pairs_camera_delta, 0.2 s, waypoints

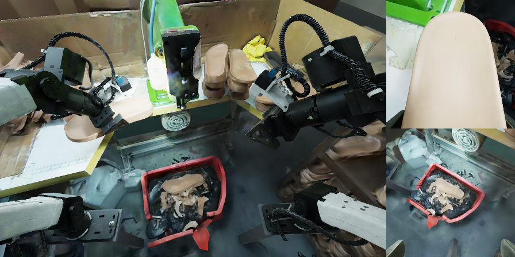R 170 -9 433, -51 21 84, 65 -54 53, 94. L -238 -48 537, 30 12 95, 60 75 -29, 86. Camera 483, 1 -62 -79

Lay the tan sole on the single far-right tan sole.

R: position x=-44 y=+23 z=-8 rotation rx=+6.0 ry=-13.9 rz=-6.7 | L: position x=+56 y=+62 z=-28 rotation rx=-2.2 ry=+13.9 rz=+9.3 grip=-32
